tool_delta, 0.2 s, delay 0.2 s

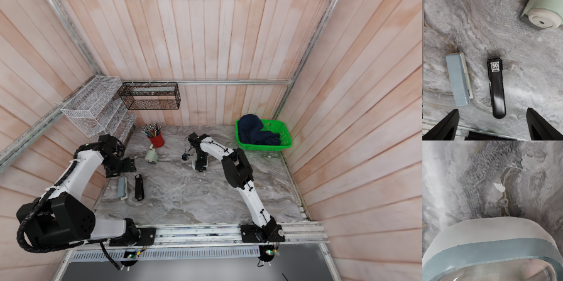R -66 772 422, -11 99 0, -2 0 100, 99. L -439 652 306, -3 99 13, 96 0 28, 75. Camera 799, 0 78 62, 100 0 0

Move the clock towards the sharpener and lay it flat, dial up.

R504501512500503500459 L500500500500500500501
